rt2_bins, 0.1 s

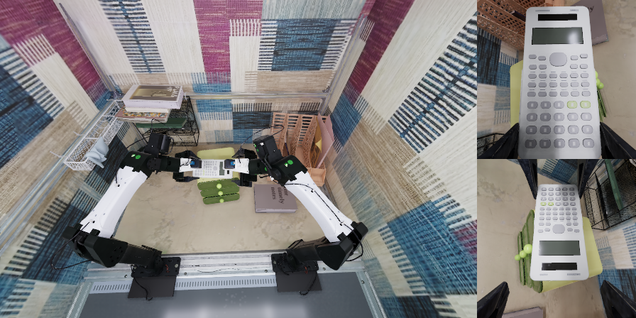R 283 -51 338, 37 71 -59, 88 -6 48, 90. L 315 112 306, 33 -66 -68, -87 6 -48, 78. Camera -123 -54 893, 63 -2 -77, -3 -100 0

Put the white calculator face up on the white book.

0 128 128 128 128 128 128 0 128 128 128 129 128 128 68
